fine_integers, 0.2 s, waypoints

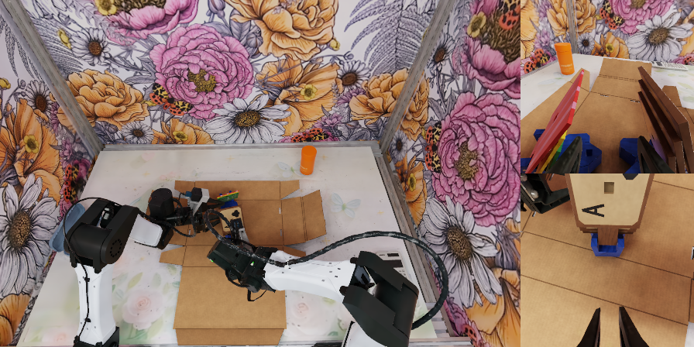R 242 -20 90, 59 15 -80, 25 -97 1, 17. L 395 45 89, 21 -97 -11, -98 -22 4, 50. Camera -119 -69 897, 63 -1 -77, -2 -100 0
24233,-2043,8969,-28864,-3776,-9710,1747,39485,4469,8888,14697,-11340,12788,4970

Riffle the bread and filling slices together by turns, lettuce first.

24234,-2043,8968,-28865,-3778,-9717,1644,39565,4664,9262,14703,-11400,13011,5000
